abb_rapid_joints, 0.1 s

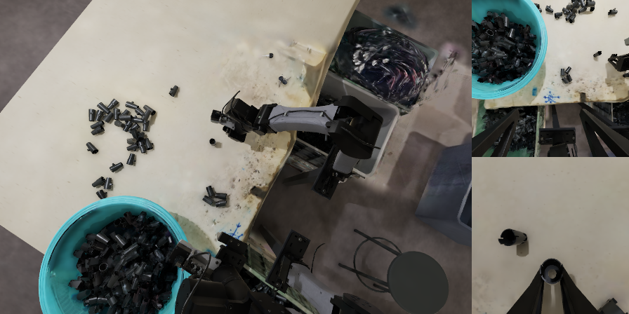R joints 5 108 64 -16 -6 -7, 434 -127 39, 47 16 -87, 24 -97 -5, 23. L joints 12 76 99 -85 7 11, 271 228 316, 45 -2 -89, -2 -100 1, 92. Camera 288 80 848, 9 -15 -98, -87 -50 0
T_ROB_R: MoveAbsJ [5.4,108.3,64.2,-16.1,-6.2,-7.0], vmax, fine, tool0;
T_ROB_R: g_MoveTo 22.6;
T_ROB_L: MoveAbsJ [11.9,76.2,98.7,-85.3,7.1,11.3], vmax, fine, tool0;
T_ROB_L: g_MoveTo 92.0;

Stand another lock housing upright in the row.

T_ROB_R: MoveAbsJ [-0.8,108.2,59.5,-2.5,-34.2,-36.2], vmax, fine, tool0;
T_ROB_R: g_MoveTo 9.2;
